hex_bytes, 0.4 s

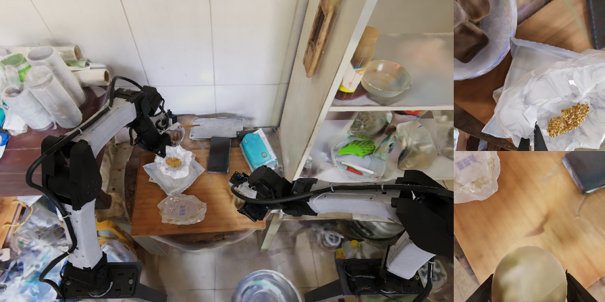R 47 782 322, -50 81 29, 51 1 86, 64. L -229 739 475, 19 98 -7, 86 -20 -48, 3. Camera 842, -1 84 55, 100 2 0

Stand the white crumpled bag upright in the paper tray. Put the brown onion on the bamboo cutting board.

7B17FE87D7FA7F07FD6908027EA84A7F180F804FFF
